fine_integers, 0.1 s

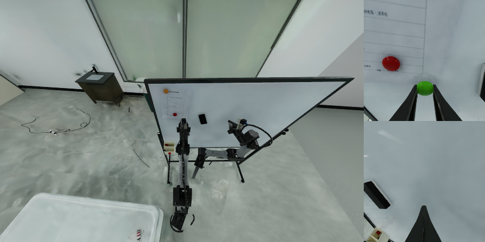R -102 -423 1409, 71 -70 9, -69 -71 -17, 0. L 229 -266 1414, 45 -89 4, -89 -45 -1, 30. Camera 9 206 2046, 28 -57 -77, -90 -44 0
-10157,-42327,140850,16585,-8573,19393,0,22917,-26618,141372,15095,-9376,15699,3044

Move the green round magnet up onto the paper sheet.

-10154,-42323,140851,16582,-8583,19404,30,23461,-27265,145032,15431,-9578,15462,1778
